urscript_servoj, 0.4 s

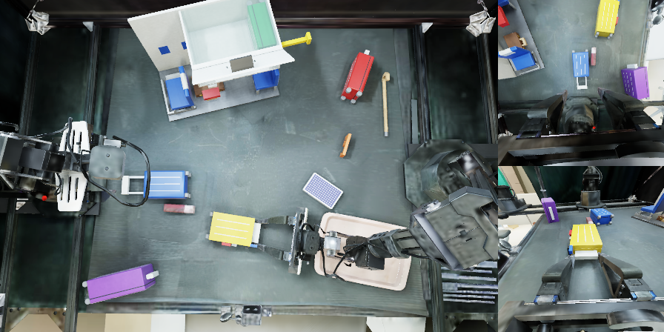R joints 33 34 41 45 -70 -10, -132 -16 21, 14 97 -19, 99 -14 0, 46. L joints -10 -42 40 4 75 -12, -17 278 205, 1 -30 -95, -100 -1 0, 62. Camera -112 0 867, 17 1 -99, 1 -100 -1
servoj([0.5798, 0.5906, 0.7205, 0.7880, -1.2183, -0.1763]) # right
rq_move(69) # right
servoj([-0.1743, -0.7398, 0.7057, 0.0644, 1.3125, -0.2033]) # left
rq_move(2) # left

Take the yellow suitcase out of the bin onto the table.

servoj([0.5765, 0.5903, 0.7220, 0.7827, -1.2224, -0.1779]) # right
rq_move(22) # right
